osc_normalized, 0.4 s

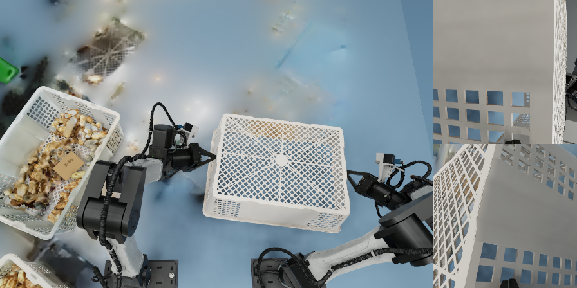R 291 -431 211, 68 55 -49, 3 -68 -73, 0. L 346 6 217, 16 -89 -42, 1 -42 91, 0. Camera 67 4 1059, 36 -1 -93, -1 -100 1

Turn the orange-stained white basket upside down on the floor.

[-0.019, -0.028, 0.004, 0.033, -0.030, -0.028, 1.00, 0.085, -0.170, 0.110, -0.063, -0.107, -0.096, 1.00]
